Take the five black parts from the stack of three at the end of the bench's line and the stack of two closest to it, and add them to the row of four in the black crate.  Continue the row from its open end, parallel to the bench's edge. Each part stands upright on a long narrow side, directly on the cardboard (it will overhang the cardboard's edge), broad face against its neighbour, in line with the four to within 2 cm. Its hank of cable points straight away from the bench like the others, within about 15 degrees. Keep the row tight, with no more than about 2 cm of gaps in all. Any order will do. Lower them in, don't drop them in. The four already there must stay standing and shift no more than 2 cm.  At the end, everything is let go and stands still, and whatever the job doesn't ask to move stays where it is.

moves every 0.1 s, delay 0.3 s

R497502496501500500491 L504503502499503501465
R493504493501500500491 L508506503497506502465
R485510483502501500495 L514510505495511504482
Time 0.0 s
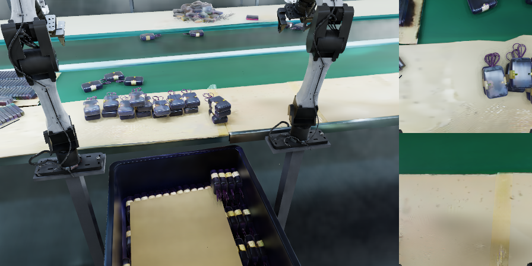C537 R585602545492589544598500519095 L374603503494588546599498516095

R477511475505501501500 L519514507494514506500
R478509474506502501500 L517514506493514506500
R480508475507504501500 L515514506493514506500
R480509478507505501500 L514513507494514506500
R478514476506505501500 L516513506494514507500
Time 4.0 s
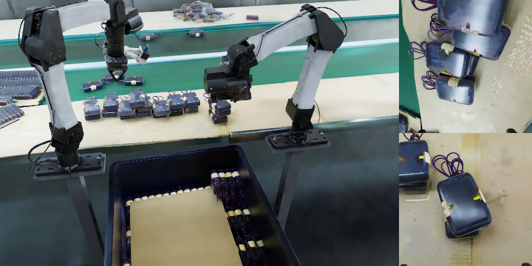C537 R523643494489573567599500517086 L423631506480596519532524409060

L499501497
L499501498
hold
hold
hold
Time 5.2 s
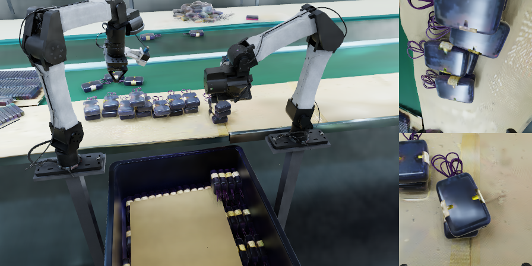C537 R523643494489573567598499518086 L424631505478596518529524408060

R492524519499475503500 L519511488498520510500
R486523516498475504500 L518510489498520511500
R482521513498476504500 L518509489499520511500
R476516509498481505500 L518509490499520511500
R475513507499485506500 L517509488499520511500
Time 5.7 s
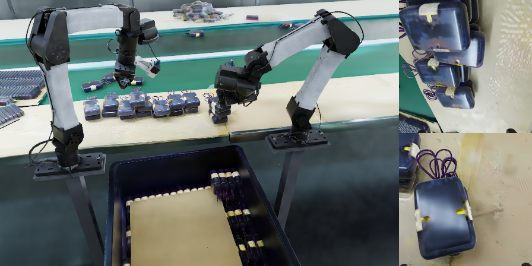C537 R528653503481573565594495534086 L432635500472594520505522403060

R477512505499489506500 L517509488499520511500
R481514506499492505500 L517509488500520511500
R485509503498495505500 L516509487500520512500
R488504500498496505500 L515509487500520512500
R490501497498496505500 L515508486501521512500
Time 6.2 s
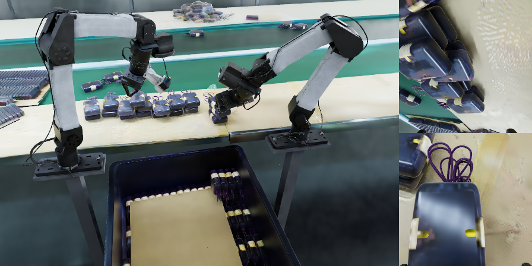C537 R524660508471574561588495548086 L441639494466590526474518405060

R492501497498497505500 L514507486501521512500
R493501497498498505500 L514507485501521511500
R494501497499498504500 L514507486501520511500
R496501498499498503500 L513507485502520512500
R497501498 L513507485502520512500
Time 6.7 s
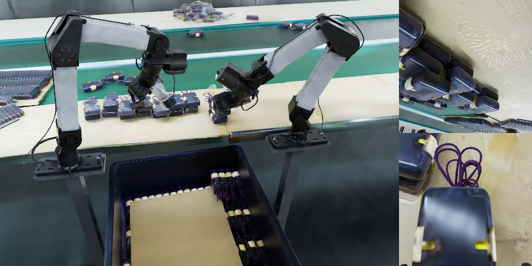C537 R522661509469574560586496550086 L448643487462585536446511417060

R498500499499499502462 L512506484502520512500
R499499500500500502462 L511506484502520512500
R500499500500500501481 L511505483503520512500
R501499500500500500489 L510506483503521513500
R501488498500501500489 L510506482504521513500
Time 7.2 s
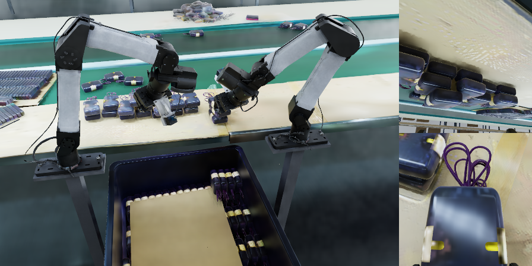C537 R521662509465574558585499552064 L455646479462579547424502435060

R502477495500501500489 L509505482504521513500
R496466486498498499490 L508504483504519512500
R489459479495495499490 L507503485504518511500
R489466478495495498490 L504502490504514509500
R489483474490492494490 L504502488504515510500
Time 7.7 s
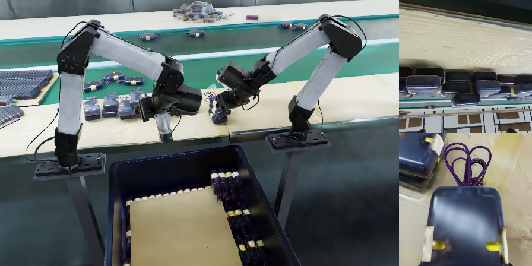C537 R522659508466574558585499552060 L461649470467573560409491460060

R487498469487488491490 L505503485505517511500
R481506464484485490490 L506504481506520512500
R476509461483483490490 L506504480506521513500
R475509460482481490490 L506503480506520513500
R473508460482481491490 L506502481507520512500
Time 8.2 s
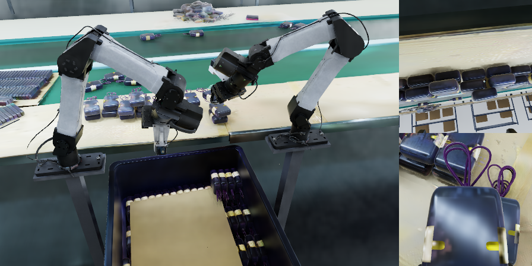C537 R515650499462580546579503561060 L464650463474567570404482481060

R473507459482480492490 L504503480508520513500
R473507458481479492490 L503502480508521513500
R474507458481479492490 L503502481508521513500
R474507458481479492490 L503502482509521512500
R475507458481479492490 L503503482510520512500
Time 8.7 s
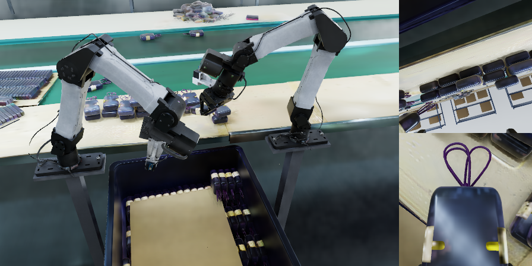C537 R504655486465591520565509575060 L468653453486559580405469506060

R476507457481479492490 L503504482510520512500
R477507456481479492490 L503504483510521512500
R478507455480478491490 L503503484510521512500
R478507454480478491490 L503503485511521511500
R479507454480478491490 L504504486511521511500
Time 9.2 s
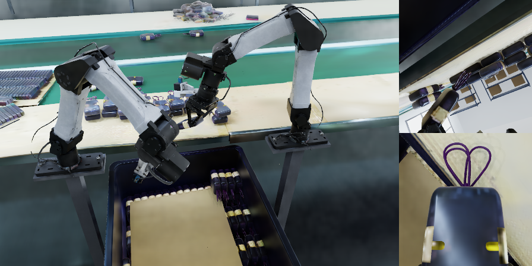C537 R493659473472596492548521585060 L470655443502551586415456528060

R489504465485484493490 L503503492509515509500
R494501466487486493490 L505504500508512507500
R496499468488488493490 L506505506507510506500
R493499467488489493490 L506506508507510506500
R494501469489490494490 L506504507506509505500
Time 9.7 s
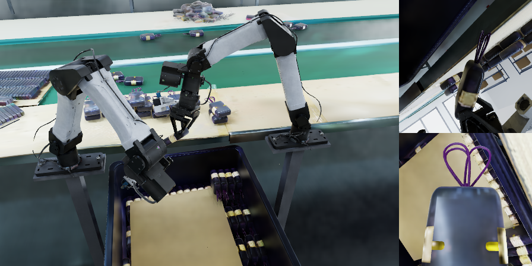C537 R483663460483593469531535588060 L471658436518544588429444543060

R500502476492492494490 L506501504505507503500
R503498479494495494490 L506500506504504502480
R503496481495496495490 L505499509503502501480
R502496481496497496490 L504499511503501501490
R502497482496498496490 L503499514503500502500
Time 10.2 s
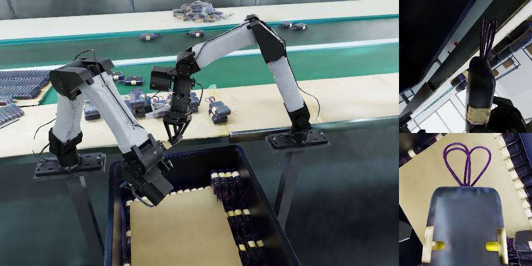C537 R478663452489591459524542588060 L472661437526541588437438547056

R502498483496499495490 L503498513
R502498483496499495490 L503498513
R501498484497499496490 L502497511
R502499486496499496490 L502496509
R501498486496499497490 L500494509
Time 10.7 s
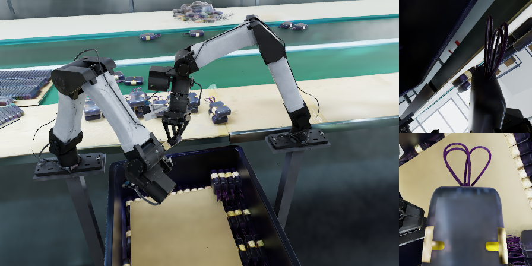C537 R478661448491590458522543588060 L474663439526540588438437547041

R500498485496498498490 L499494508
R500498485496498498490 L499493508
R500498485496498498490 L499493508
R499498486496498499490 L499493508
R500498486496497500490 L499494507
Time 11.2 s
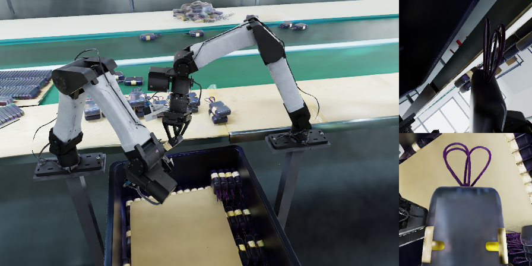C537 R479661448493591458524542587060 L474664439527540588439437548041

R499497488496498501490 L499496505
L499498499
R499502511 L499499496
R499503513503502499490 L499499496
R500503511503502499490 L500500497
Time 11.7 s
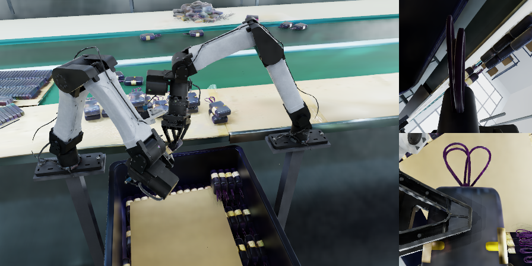C537 R479660441495588454521546586060 L474662442525538589438436545041

R501503507 L500500498
R502503504 L501500497
R502503503 L501500498
R502502502 L501501498
R501502501
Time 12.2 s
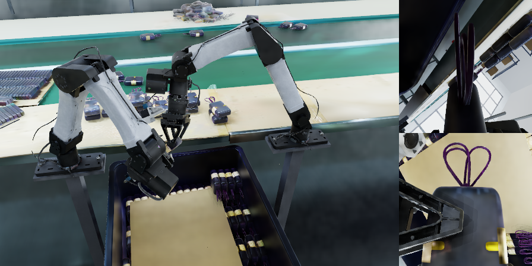C537 R478660443494588454522546586060 L474662442525538589439435545041

hold
hold
hold
hold
hold
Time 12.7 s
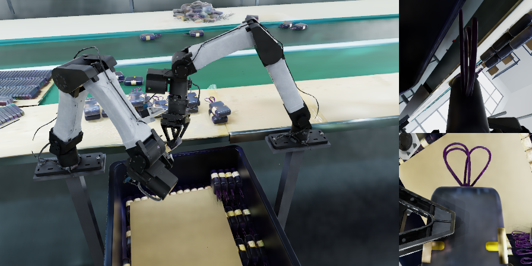C537 R478660444494589455522545587060 L474662442525538589439435545041

hold
L500500499499500499474
L500500499499500499474
L500500499499500499486
L500500500499500499490
L500500500499500499490
L500500500499500499490
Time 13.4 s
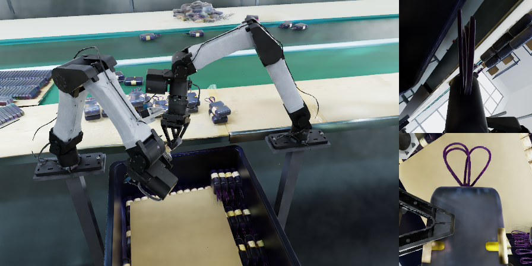C537 R478661444494589456522545587060 L474662442525538589439435545025

R500500500500500500525
R500500500500500500525
R500500500500500500517
hold
hold
hold
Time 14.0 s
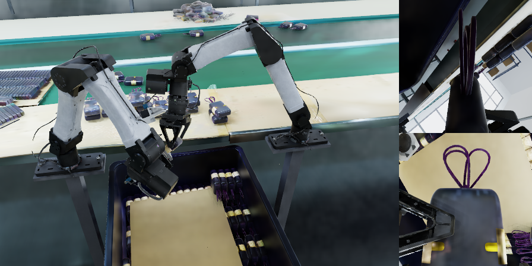C537 R479661444494589455522545587083 L474662442526539588437437546025

R501489506
R502479511
R509472521503504501500 L498505497499498500490
R518471529506508502500 L496511494496496500490
R523474527507508502500 L496513493496495499490
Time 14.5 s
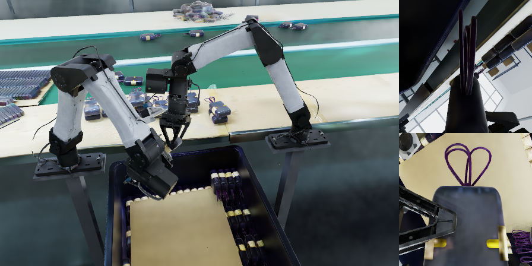C537 R478659444494589455522545587084 L474662442526539588438437546025

R528478527511511505500 L498521493491491498490
R529486529514515506500 L501527493487487497490
R532494532517519506500 L507528497484483495490
R527494535518521508500 L514528501482481494490
R522493537519522511500 L519527507481479493490
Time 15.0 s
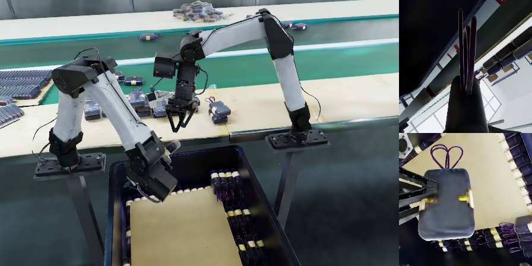C537 R484652453489592463527539588084 L473665440523544587434441547025

R521493538520523512500 L521526510480480493490
R521493538520523512500 L522526508480481493490
R521493538520523512500 L523526507480481493490
R522494538520523512490 L524526506480482494490
R523494537520523512490 L524526506479482493490
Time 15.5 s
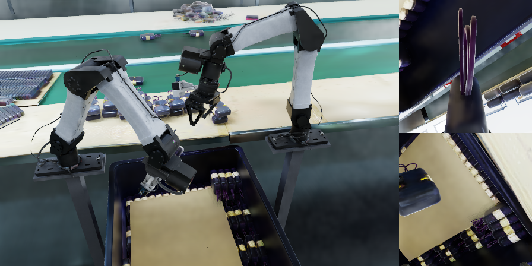C537 R498651465478596486544523587084 L478672442508560579420456541025

R524494537520523511495 L524525506479481493490
R524493538521523512500 L525525505479481493490
R525493539521524512500 L526526504479481492490
R527493539521524512500 L525526504479481492490
R527492540521524512500 L525526505479481492490
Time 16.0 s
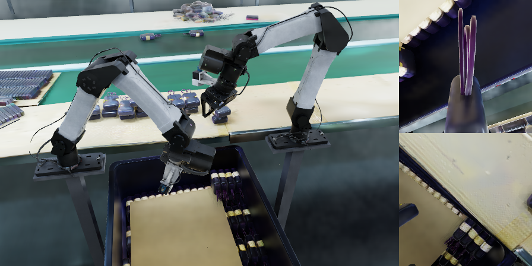C537 R509649478468594515563509577074 L486679447497577564409471530025

R528493541522524513500 L527525505479480492490
R526503540520521512500 L527524504479481492490
R522510537518519511500 L526523502481483492490
R516511531514515510500 L522520500483486493490
R506511524510511509500 L522519500484486494490
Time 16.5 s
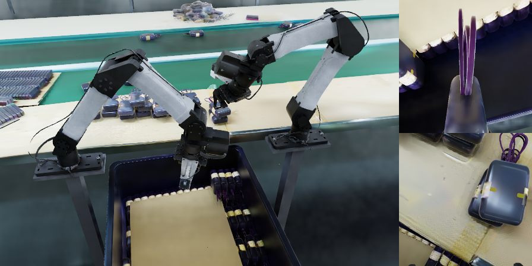C537 R521649491467584543579499561074 L493685451491589544402484513025

R500509518507508509500 L522519501485487494490
R497509513505506508500 L521518502486487494490
R498508510505504506500 L516516502488489495490
R499504509504504505500 L516515501489490495490
R500500508504503504500 L517514500490491495490
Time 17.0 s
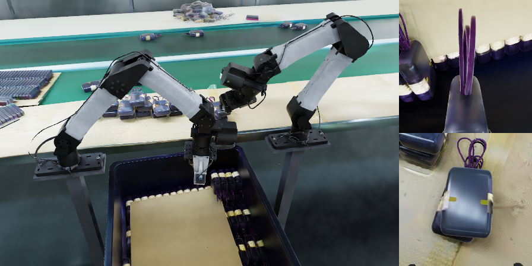C537 R526656498469577556586497552074 L499690453491596527400491499025

R501498508504503504500 L518513501491491495490
R502499507504503503500 L517513502491491495490
R504499507504503502500 L516513502492492495490
R504500507504503502500 L514512501492493496490
R504499506503503502500 L515512501493494496490
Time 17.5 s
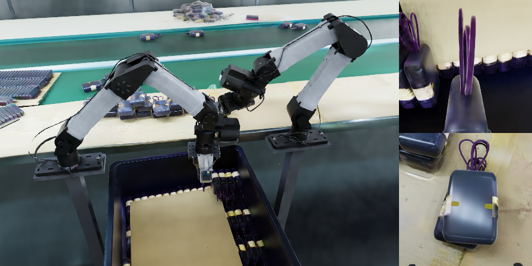C537 R525657499467576556586499551074 L502692454491598518401493491025

R502498504502502502500 L513511500494495496490
R500497502 L511509500495496497490
R500497501 L510509500496496497490
R500499500 L510509500496496497490
L509509501496496497490
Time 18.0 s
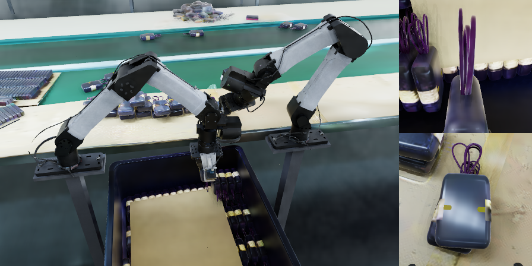C537 R526657501468574560587498549074 L504694455492599513401494487025

L509509501496497497490
L508507501497497498490
L507504500498498498490
L505501499
L502499499
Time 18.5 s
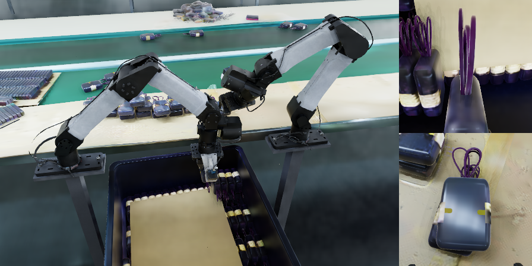C537 R526657501467573560587499549074 L505695455493599510401495485025

hold
hold
hold
R499501500500501499500 L500510503498501500490
R498501501500503499500 L500520505496501499490
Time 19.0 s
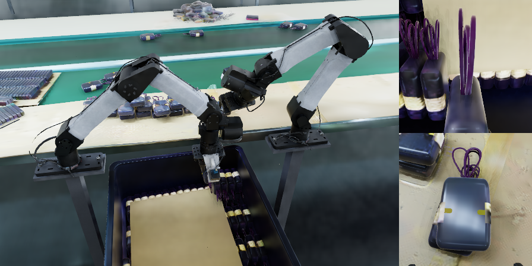C537 R526657501467573560588499548074 L506696455495599509401496483025

R498501502500504499500 L500530505496501499490
R496498502500504500500 L498535503497501500490
R494493502501503502500 L496534499
R494492503501503502500 L496529497499502501490
R495493503501502502500 L496522497
R496494502 L496518498
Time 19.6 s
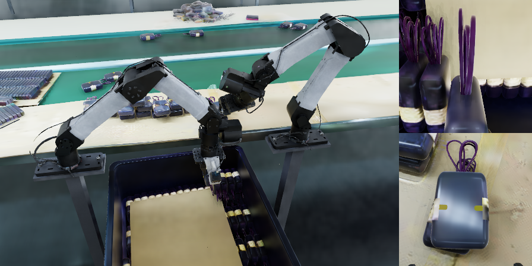C537 R526659501471574560589498546074 L507703457496600506402497481025

R496494502 L495516498
R496494502 L494516497499502502490
R496494502 L493516497499502502490
R497495502 L493516497499502502490
R499497501 L494516498500502502490
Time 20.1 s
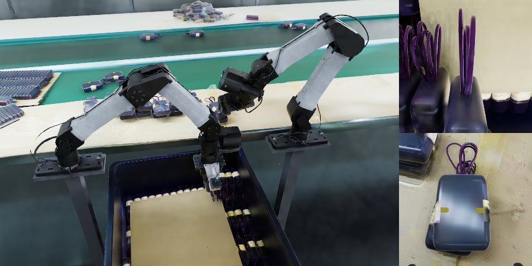C537 R526658501471574560590499544074 L508710456497600505402498481025

L493513498500502502490
L493510498500502502490
L494507498500502502490
L493506498500502502490
L493506498500502503490
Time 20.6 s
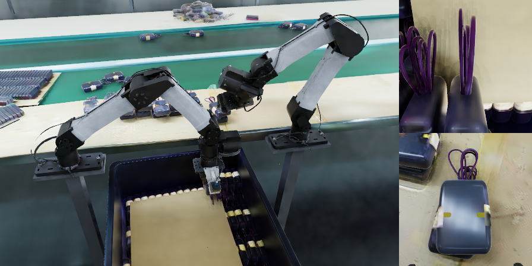C537 R525657502471573561590499544074 L508713456497600505402498481025

L493505498500502503490
L494504498
L496502498
L497500499
L498500500
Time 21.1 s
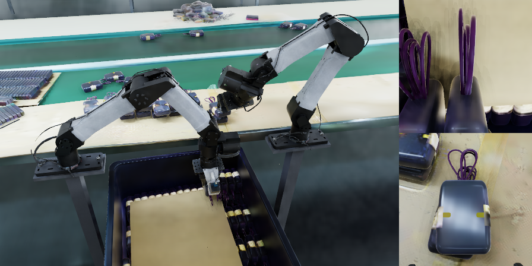C537 R525657502471573561590499544074 L507715456496600505402497482025

L498500500
hold
hold
hold
hold
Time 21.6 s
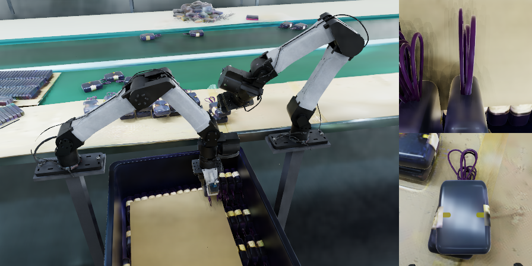C537 R525657502471573561590499544074 L506715456495600505402496483025

hold
R497507504 L501501501
R495514508 L501502501
R493520512 L501502501
R493525513 L502501500
R493524512 L503500500500500498514
R491521509499496501500 L503499500500500498507
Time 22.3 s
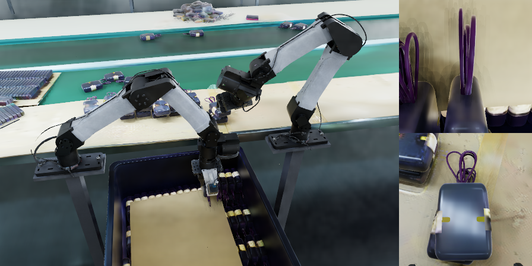C537 R524658504472573562591499542074 L505715456494600505402495483025

R490518507498496501500 L503499501
R490517506498496501500 L502499500
R493513503498496501500 L501494500
R496510499498496501500 L501488499
R498508496498496501500 L501479500
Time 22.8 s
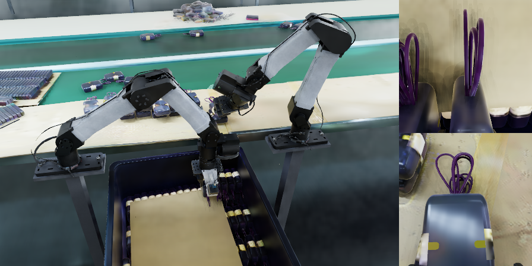C537 R522665509474572564591497540074 L506716456495600505402496483031

R500508496498496500500 L503470500
R502509496497497499500 L503455501
R502509496497497499500 L504444500
R501506497498498500500 L504446500
R501504498 L498447497504504500500
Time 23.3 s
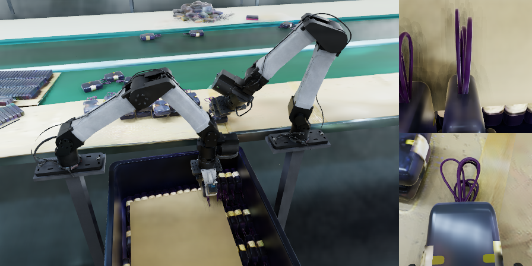C537 R520666511472572564591499542074 L505714456494600505402494483031

R500502499 L492449494507507502500
L492458495507507503500
R499499500500500500474 L488462491510510503500
R500499500500500500474 L483468491512512504500
R501489498500500500486 L480470491515514505529
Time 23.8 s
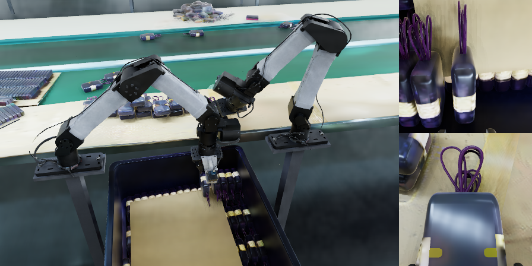C537 R521668510471573562590499544074 L505698456494599508401496486031

R501478496500500499488 L481469491516515505529
R500465491499499499488 L485471494516514504516
R495453488498498500488 L486474497515513503500
R494452484497497500490 L488476499513511503500
R491466476493493497490 L487475498514512503500
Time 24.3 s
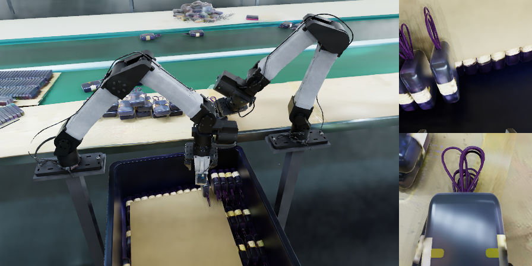C537 R522666509472574561590498544060 L499690450491597524400490501060

R488480469489489493490 L486473496515513503500
R484494464485485492490 L484471494517515504500
R481501463483483491490 L484470494517515504500
R480506463483482491490 L484471495518515504500
R477506462483480492490 L483471497518515504500
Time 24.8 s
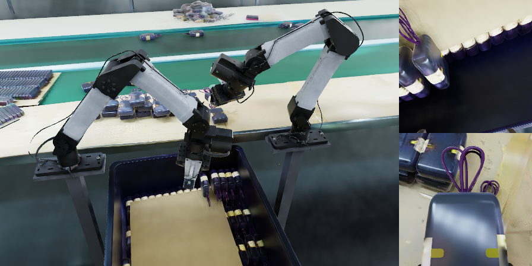C537 R516652502466578553585501552060 L494685448491591541403483515060

R475504461483480494490 L483471497519515505500
R474502460482479494490 L484470497519515504500
R474501460482479494490 L484470497519515504500
R474501460482479495490 L483470497519515504500
R475502459482479495490 L483469497519516505500
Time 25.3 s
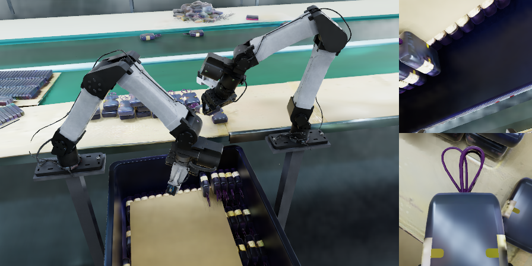C537 R507656489467590528573505568060 L488679443495581559409473530060

R476502459482478494490 L484469496519516505500
R476501458481478494490 L483468496519516505500
R476501458481478494490 L483468496519515505500
R478501457481478494490 L482468496519515505500
R479501457481478494490 L483467497519515504500
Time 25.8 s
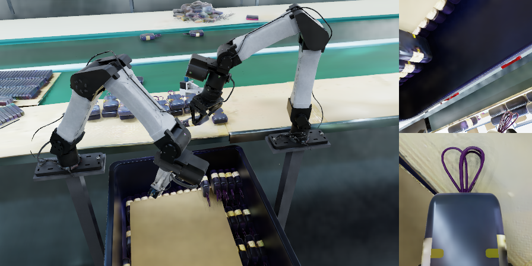C537 R497660477471596501557516581060 L482673439504567574418460541060

R480501456481478494490 L482467497519515504500
R480501455480478494490 L482467497520515504500
R489498465485484495490 L488472500515511502500
R492496466487486495490 L493478508512508501500
R495493468488488496490 L497482514510506501500
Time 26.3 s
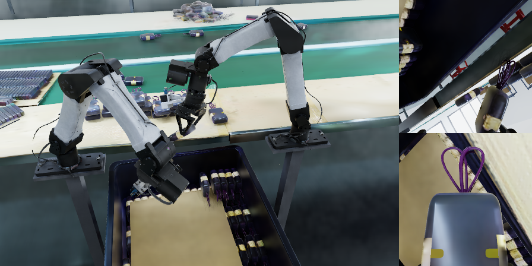C537 R486663464481595476538530587060 L475667434516552584430446547060

R492492468489489496490 L498484515509506500500
R494494470490490496490 L501486513508506500500
R499495476492492496490 L503487511506505499500
R502494479493494496490 L505488510504503499480
R503492481495496497490 L505490510503502499480
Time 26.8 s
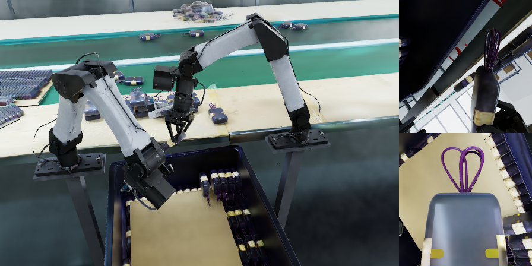C537 R479664454488592462526540588060 L472664435523543587437438547060

R501491481496497497490 L505491511503502499489
R501491481496498498490 L504491511503502499500
R500492482496499498490 L504491510503502499500
R501493483496499497490 L505491510503501498500
R500493485496499497490 L505490508503501498500
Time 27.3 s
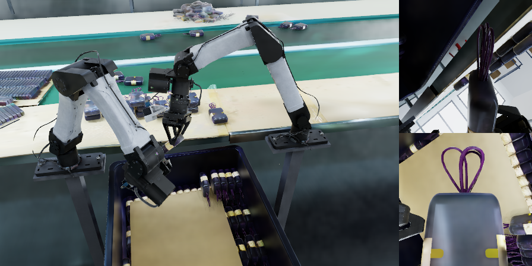C537 R478663449492591458522542588060 L473664438525541588439436547041

R500493487496500498490 L504490507502501499500
R500493487496499499490 L502490506
R499493488496499499490 L502489505
R499493488496499500490 L501489505503501499500
R499493488496499500490 L501489505503501499500
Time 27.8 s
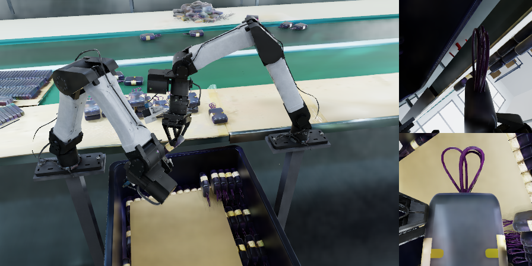C537 R479662448494591458524542588060 L474665440525541588439436547041

R499494489496499500490 L501490505
R499496494 L500493503
L500496501
R501502501 L499499501
R502503502 L498500501
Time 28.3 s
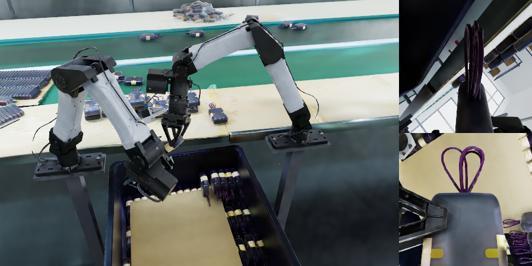C537 R479660444494589455522545587060 L474663441526540588438437547041

R501502502
R501501502
R501501502
hold
hold
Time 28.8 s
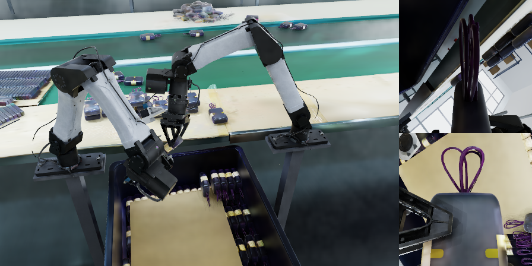C537 R478660444494589454522546586060 L474662441527539588439436546041

L500500499499500500474
L500500499499500500474
L500500499499500500486
L500501499499500499490
L500501499499500499490
